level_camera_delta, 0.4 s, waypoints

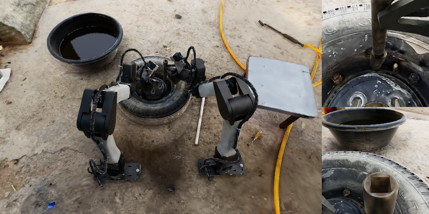R 25 715 646, -78 17 61, 61 -1 79, 15. L -39 760 602, 64 52 57, 67 -1 -74, 33. Camera 879, -1 86 50, 100 1 0

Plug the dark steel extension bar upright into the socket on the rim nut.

R497504504499499500485 L500500500500500500499
